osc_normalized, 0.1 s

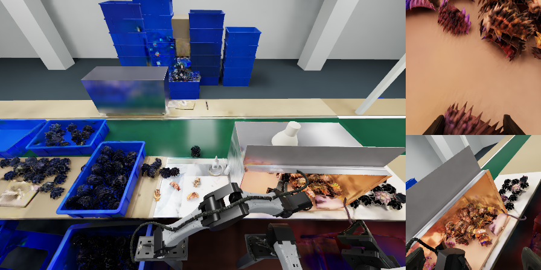R -55 -340 369, 71 -68 -17, -67 -59 -45, 93. L 205 -299 59, 66 -28 -69, -39 -92 0, 58. Camera -129 73 805, 71 -2 -71, -2 -100 1

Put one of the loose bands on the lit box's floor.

[0.000, 0.000, 0.000, 0.000, 0.000, 0.000, -1.00, 0.002, -0.004, -0.016, 0.004, 0.002, 0.001, 0.21]
